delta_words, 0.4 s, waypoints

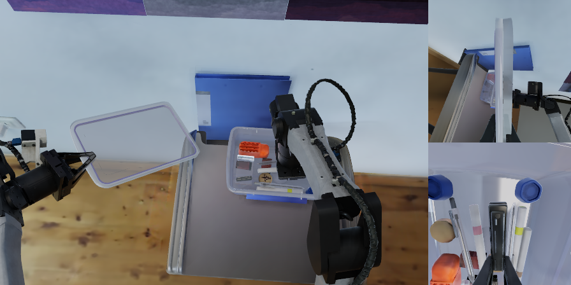R 178 845 324, 14 99 -3, 0 -3 -100, 14. L -271 665 287, 63 42 65, 40 -90 19, 9. Camera 919, -2 90 43, 100 2 0

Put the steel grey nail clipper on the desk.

R left 1 up 9 tipaway 1 close 14 L right 0 tipaway 0 close 9
